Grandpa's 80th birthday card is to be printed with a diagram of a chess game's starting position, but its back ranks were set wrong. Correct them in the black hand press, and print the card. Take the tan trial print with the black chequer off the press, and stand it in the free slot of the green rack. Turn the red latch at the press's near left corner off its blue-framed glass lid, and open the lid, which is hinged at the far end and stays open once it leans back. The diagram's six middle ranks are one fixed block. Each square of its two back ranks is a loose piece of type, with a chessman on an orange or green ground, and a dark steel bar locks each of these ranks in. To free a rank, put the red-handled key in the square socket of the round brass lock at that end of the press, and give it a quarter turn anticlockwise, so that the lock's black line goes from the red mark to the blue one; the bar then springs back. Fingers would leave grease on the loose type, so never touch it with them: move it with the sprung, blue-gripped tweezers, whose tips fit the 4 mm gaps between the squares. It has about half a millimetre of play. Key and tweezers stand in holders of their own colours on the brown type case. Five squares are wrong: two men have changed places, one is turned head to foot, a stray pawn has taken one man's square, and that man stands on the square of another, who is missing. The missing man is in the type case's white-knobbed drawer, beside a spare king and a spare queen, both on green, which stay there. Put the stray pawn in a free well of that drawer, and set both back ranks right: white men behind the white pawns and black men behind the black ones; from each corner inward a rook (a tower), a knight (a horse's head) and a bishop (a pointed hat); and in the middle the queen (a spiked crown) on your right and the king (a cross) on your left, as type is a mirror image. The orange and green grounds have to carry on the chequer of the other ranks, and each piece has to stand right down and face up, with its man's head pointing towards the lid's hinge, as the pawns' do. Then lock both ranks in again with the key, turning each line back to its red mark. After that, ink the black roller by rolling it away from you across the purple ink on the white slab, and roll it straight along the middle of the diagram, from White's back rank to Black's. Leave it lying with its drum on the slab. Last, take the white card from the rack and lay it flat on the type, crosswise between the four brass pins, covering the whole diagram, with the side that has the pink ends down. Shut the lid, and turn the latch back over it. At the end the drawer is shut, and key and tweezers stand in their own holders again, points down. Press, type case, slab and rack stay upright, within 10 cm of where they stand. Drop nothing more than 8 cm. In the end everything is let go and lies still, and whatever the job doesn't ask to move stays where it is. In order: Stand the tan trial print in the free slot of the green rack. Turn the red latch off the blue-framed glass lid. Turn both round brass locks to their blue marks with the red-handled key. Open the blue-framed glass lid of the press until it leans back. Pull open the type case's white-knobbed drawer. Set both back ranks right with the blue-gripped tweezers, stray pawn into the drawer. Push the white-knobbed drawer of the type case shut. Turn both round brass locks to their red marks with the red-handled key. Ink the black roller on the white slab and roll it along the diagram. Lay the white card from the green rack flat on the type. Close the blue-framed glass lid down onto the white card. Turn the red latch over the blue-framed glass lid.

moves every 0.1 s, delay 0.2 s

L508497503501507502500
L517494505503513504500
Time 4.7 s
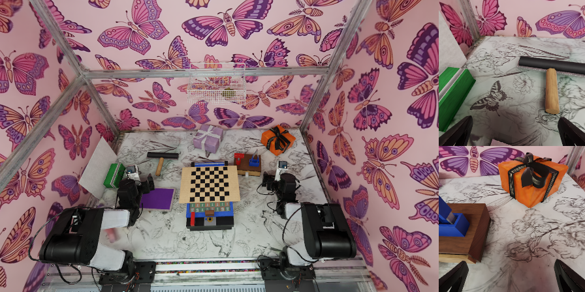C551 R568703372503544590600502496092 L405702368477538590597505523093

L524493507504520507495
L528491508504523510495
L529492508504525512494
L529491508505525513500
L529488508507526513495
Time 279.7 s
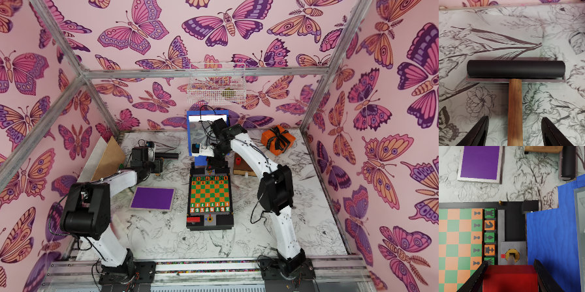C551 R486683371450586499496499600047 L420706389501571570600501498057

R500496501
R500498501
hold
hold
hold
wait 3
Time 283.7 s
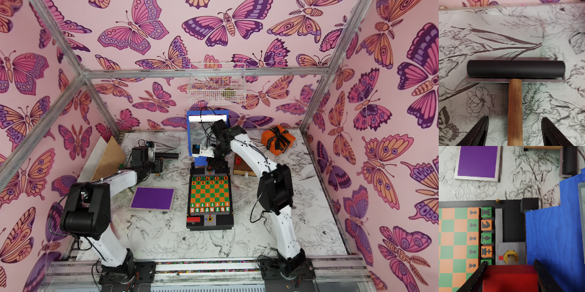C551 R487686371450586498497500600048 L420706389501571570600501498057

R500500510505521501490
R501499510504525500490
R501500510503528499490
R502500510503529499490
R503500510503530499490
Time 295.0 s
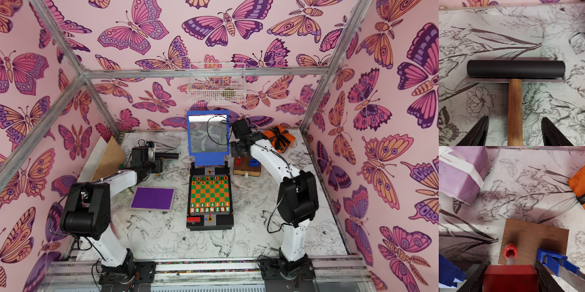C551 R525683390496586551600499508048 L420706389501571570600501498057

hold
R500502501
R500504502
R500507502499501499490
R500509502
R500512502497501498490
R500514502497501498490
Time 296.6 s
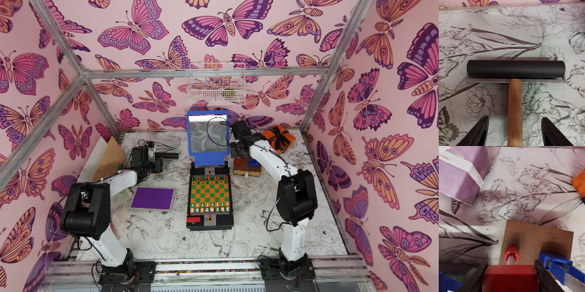C551 R524686391496586551600499509048 L420706389501571570600501498057

R500511501
R500508500
R500504500
hold
hold
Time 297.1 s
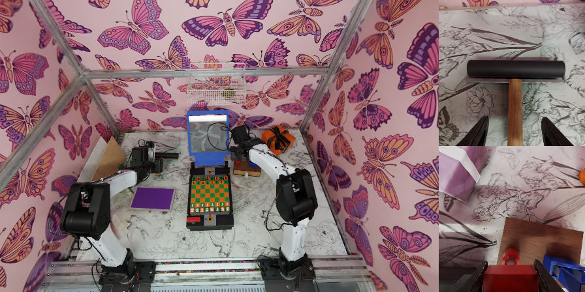C551 R524692391496586551600499509048 L420706389501571570600501498057

hold
R500499500501500499514
R500500500501500499513
R501500500501501499510
hold
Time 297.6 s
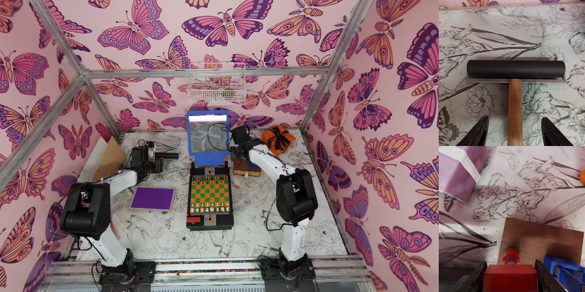C551 R524692391496586551600499509055 L420706389501571570600501498057

R502501500
hold
hold
hold
hold
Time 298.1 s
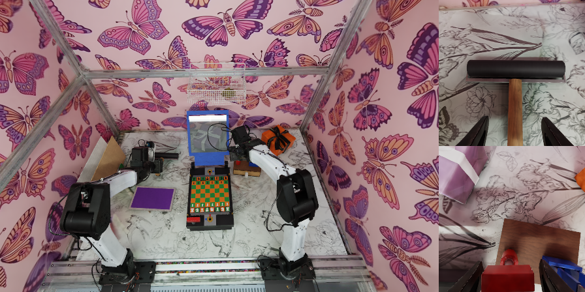C551 R525692391497585552600498508060 L420706389501571570600501498057

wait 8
R501496487 L501507509501500500500
R502491475498500500500 L502515517503500501500
R505484466 L503523523
R504477464 L503527524502501501500
R514478466501500501500 L503518521
R524483469501501501500 L503509518504501501500
R528488475 L502503514504501501500
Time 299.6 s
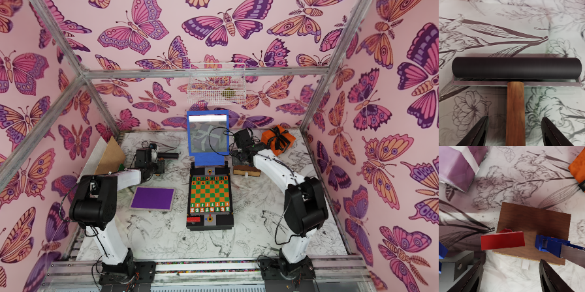C551 R527687381497585552600499508060 L420715393501572569600501498057

R531491476500501501500 L502504512503501501493
R531492476500500501500 L502507510502501501493
R529494473500499501500 L502509509
R526493473501498500500 L502507507
R522496475 L502503506
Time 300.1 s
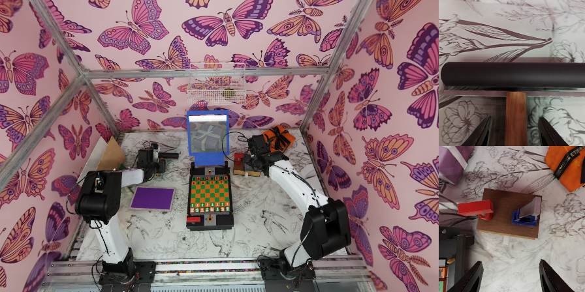C551 R540681370498584554600500504060 L420718396501571570600501498051

R518499477500497500500 L502500506
R514501481 L502500505
R509502486499497500500 L502501505
R507502489499497500500 L502501504
R506502490500498500500 L501501504
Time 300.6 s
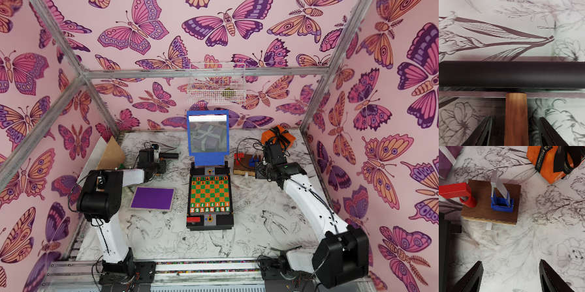C551 R550679361500582557600499502060 L420720397501571570600501498051

R505502491 L501501502
R504502492
R504501494
R504502493
R504502493
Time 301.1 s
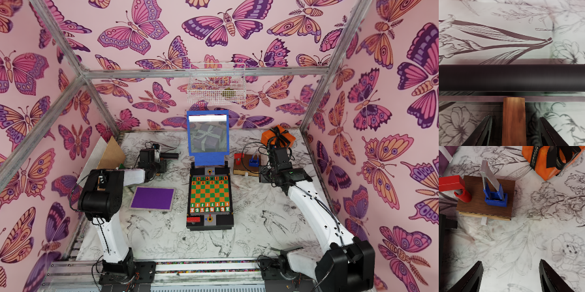C551 R553678357501581558600498501060 L421720398501570571600502497051

R502502494
R500502496
R498503498
R497503498
R498503499
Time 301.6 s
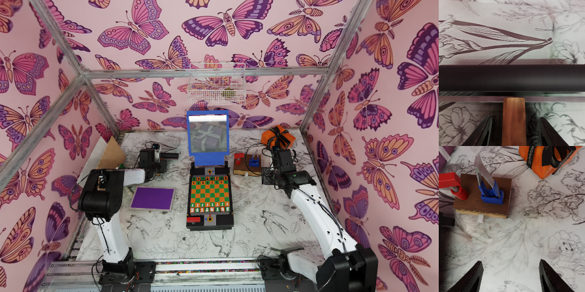C551 R555678356501581558600498501060 L421720398501570571600502497051

R498503499
R499502500
R499502500
hold
hold
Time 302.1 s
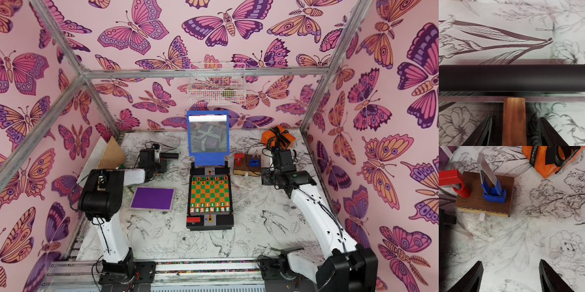C551 R555678355499582558600499503060 L421720398501570571600502497051

hold
L500500500499500500461
L500500500499500500461
L499500500499500500479
L500501499499500500490
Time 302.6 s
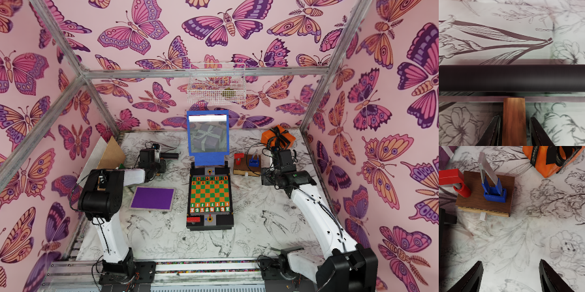C551 R555679355499582557600499504060 L421720398501570571600502497027

L500500499499500499490
L500500499499500499490
hold
hold
hold
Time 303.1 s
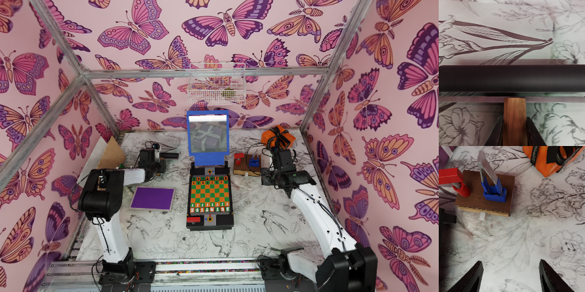C551 R555679355499582557600499504060 L421720398501571571600502497022

hold
L500497493496500500490
L500494486492500500490
L499478477488500500490
L498462468485500500490
L498458461489500500490
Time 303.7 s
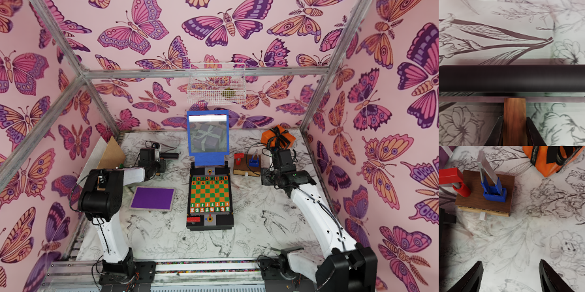C551 R555679355499582557600499504060 L421720398501572570600502497022

L499459459495500500490
L500471461
L499489456496499500490
L499498454496499500490
L500499453497499500490
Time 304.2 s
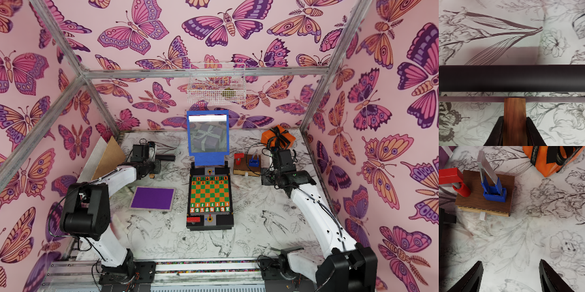C551 R555679355499582557600499504060 L420707384500580560600502496022

L499495454498499500490
L499492457500499500490
L498494456499499500490
L498496468
L498498468499499501490
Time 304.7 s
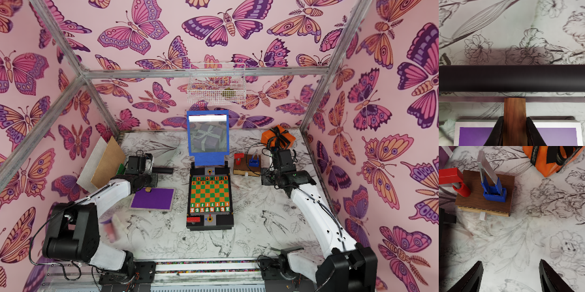C551 R555679355499582557600499504060 L420707367501584555600501496022

L498500464498499501490
L498501455497499501490
L498498465
L497499466498498501490
L497502462497498501490
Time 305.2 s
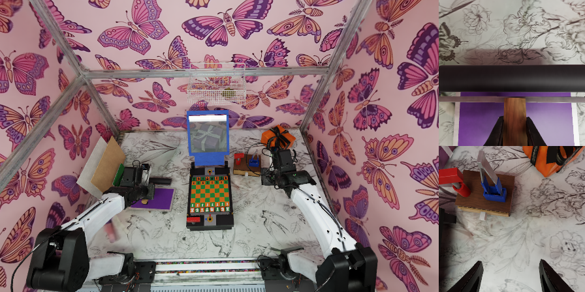C551 R555679355499582557600499504060 L420707351501586551600501496022

L496504453495498501490
L496502463497498501490
L496502466497498501490
L497503468498499501490
L497504467
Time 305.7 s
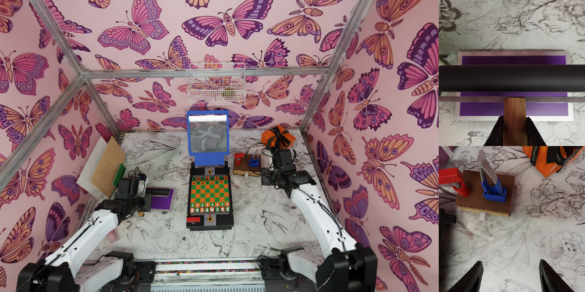C551 R555679355499582557600499504060 L420706337501587549600501496022

L497503470498499501490
L497504480498498502490
L497507483499498501490
L497509485
L497508486501498501490
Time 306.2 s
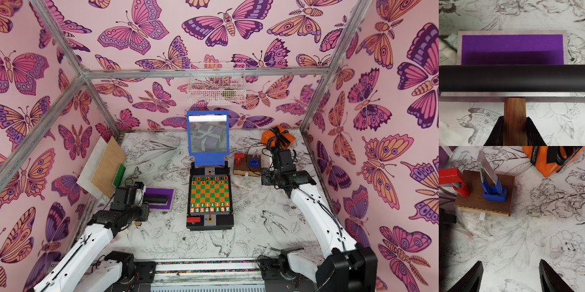C551 R555679355499582557600499504060 L420705328501588548600501496022

L498507490
L498508492
L497509492502499501490
L497508492
L498506494
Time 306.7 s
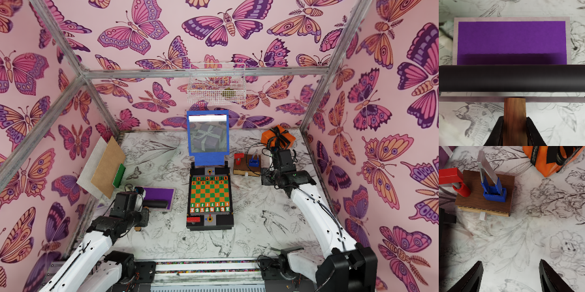C551 R555679355499582557600499504060 L420708323501588548600501496022

L498504497
L498503498
L498502499
L498503499
L498503499
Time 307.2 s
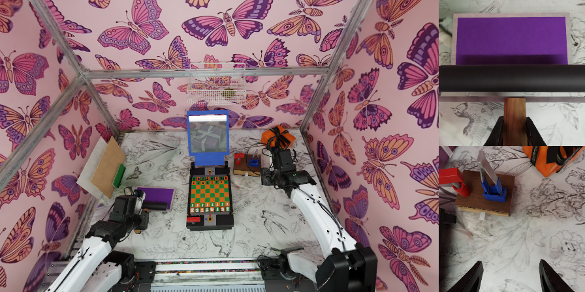C551 R555679355499582557600499504060 L420709322501587550600501496022

L498503499
L498502500
hold
L500498502
L500498502
L500499502
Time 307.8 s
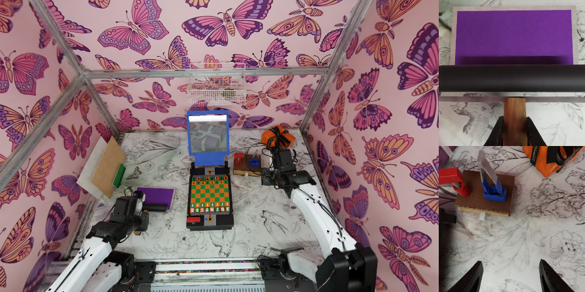C551 R555679355499582557600499504060 L420710321500587548600502497022

hold
hold
hold
hold
hold
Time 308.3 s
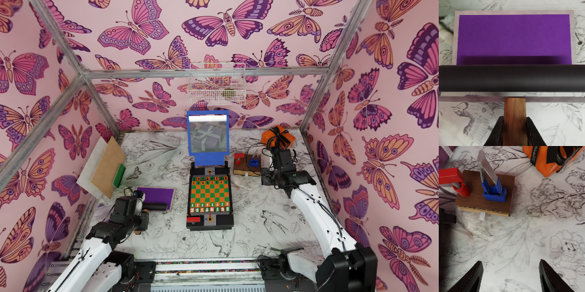C551 R555679355499582557600499504060 L420710321500587550600502497022

hold
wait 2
L500505497
L498510495
L498509495
L499509497501501500490
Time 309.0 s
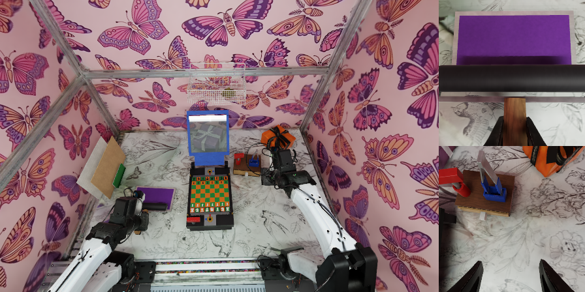C551 R555679355499582557600499504060 L420711321500587550600502497022

L500507500
L500508500
L500505501
L500504502
L500506501
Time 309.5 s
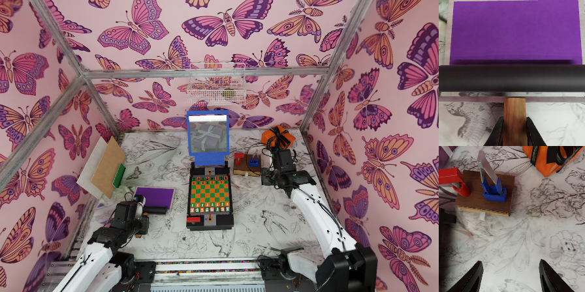C551 R555679355499582557600499504060 L419715319500586551600502497022

L500509500
L500510498
L500509496497501500490
L500509494496501500490
L500509493495501500490
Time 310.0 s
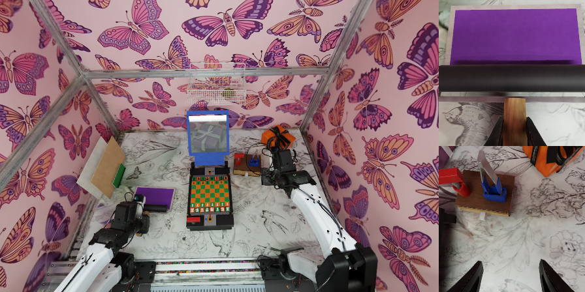C551 R555679355499582557600499504060 L419715322500584554600502497022

L500509492495501500490
L499508492495501500490
L499508491495501500490
L499508491495501500490
L499508491495501501490
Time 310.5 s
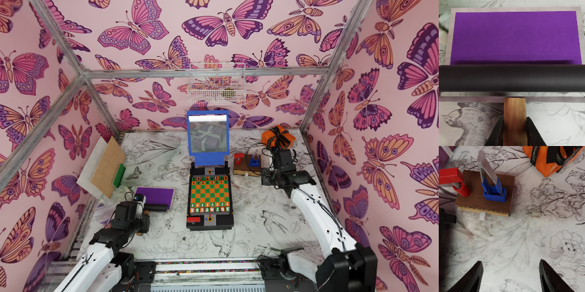C551 R555679355499582557600499504060 L419715322500583555600502497022

L500508491495500501490
L499508491495500501490
L499508492495500501490
L499507493496500500490
L500507493496500500490
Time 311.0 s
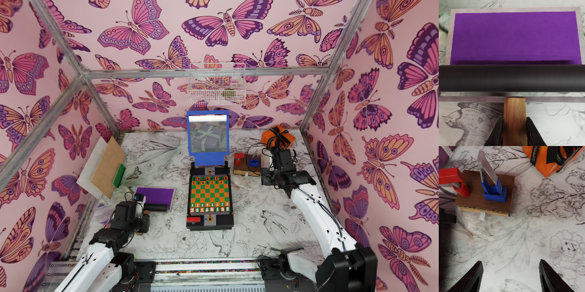C551 R555679355499582557600499504060 L419715323501583555600502496022

L500506501496500500490
L501507511496500500490
L502506518496500500490
L502506521496500500490
L502506520496501500490
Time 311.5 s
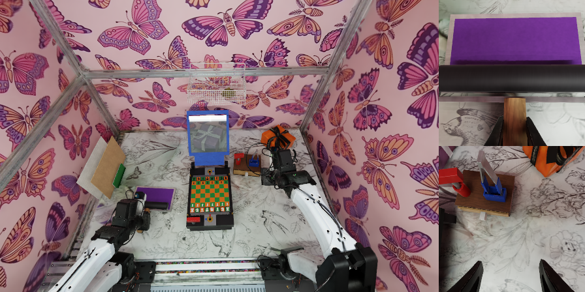C551 R555679355499582557600499504060 L419715325501583556600502496022

L502506520496501500490
L502506519496501500490
L502506519496501500490
L501506510496501500490
L501506508496501500490
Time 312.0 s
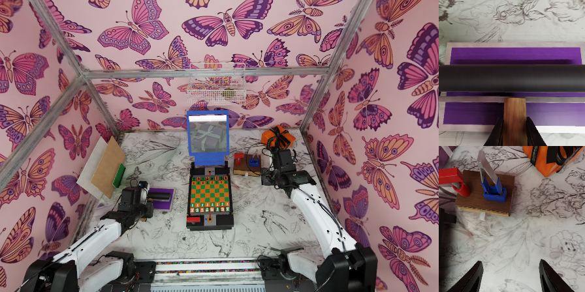C551 R555679355499582557600499504060 L420715337500583556600502497022

L501507505495501501490
L501508505494501501490
L501505504495501500490
L501506502495501500490
L501509498494501501490
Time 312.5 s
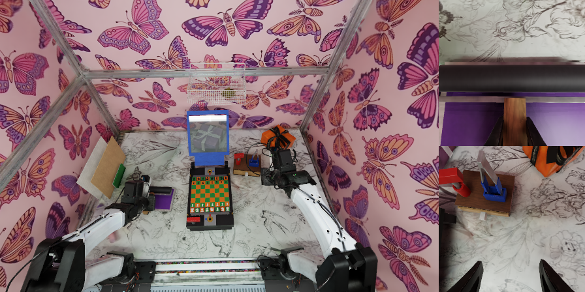C551 R555679355499582557600499504060 L420715345500583556600502497022

L501509498494501501490
L501509499494501501490
L501508499494501501490
L500509497494501501490
L500509494494501501490
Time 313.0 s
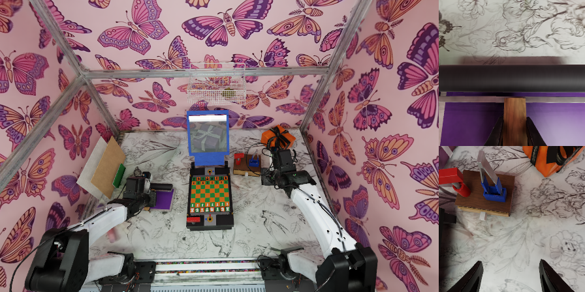C551 R555679355499582557600499504060 L420715349500583556600502497022

L500509492494502501490
L500508491494502501490
L500509491494502501490
L500508491494502501490
L500508491494502501490
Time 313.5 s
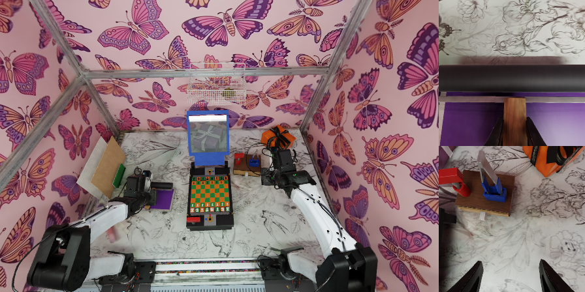C551 R555679355499582557600499504060 L421715350500583556600502498022

L500508491494502501490
L500508491494502501490
L499500486491502501490
L499492482487502501490
L498475475487502502490
L498460473490501502490
L497441476495501502490
L498424487
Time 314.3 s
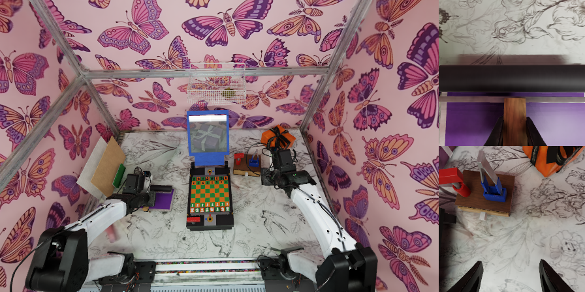C551 R555679355499582557600499504060 L420714344500589545600502497022

L505416494508499501490
L512419493510498502490
L524438490510496502490
L530453492511494502490
L530464496511491501490
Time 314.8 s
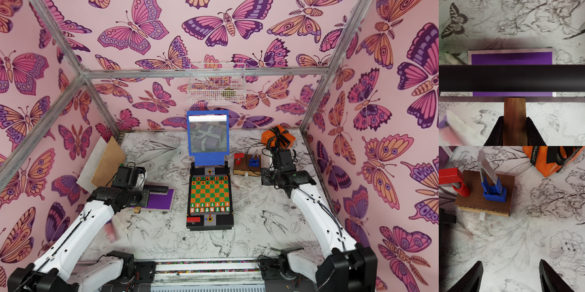C551 R555679355499582557600499504060 L423691335499591541600504493022

L531469500513489499490
L534470504514488497490
L538473505514488495490
L528474510514489494490
L529474510514489493490
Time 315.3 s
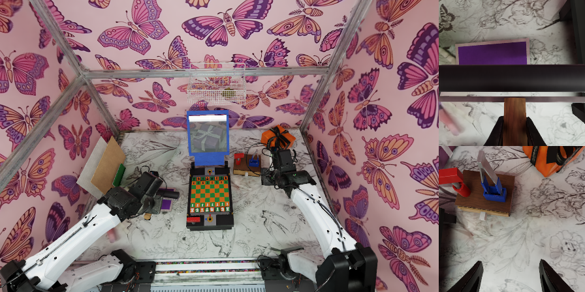C551 R555679355499582557600499504060 L436686327495591541599509491022

L534473507513489493490
L544474504513491492490
L535475506512492492490
L533477505512490491490
L537476504511491491490
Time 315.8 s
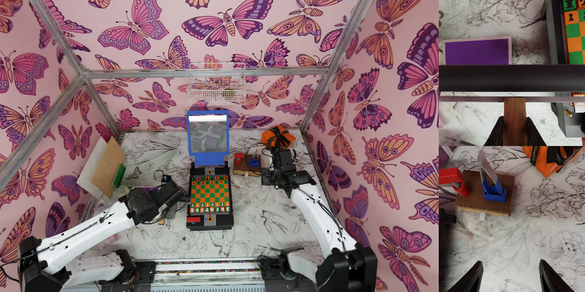C551 R555679355499582557600499504060 L450686322492590542599511495022

L546477500511492491490
L538478504510493491490
L537478503510492491490
L539477501510492491490
L547478498510492491490
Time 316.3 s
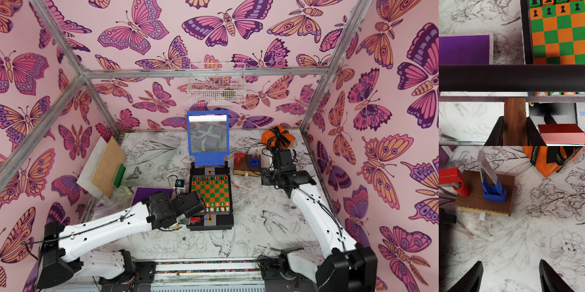C551 R555679355499582557600499504060 L463685318491590543599511499022

L538480500509494491490
L536482501509493491490
L539482500509494490490
L545482500509494490490
L542483499508496490490
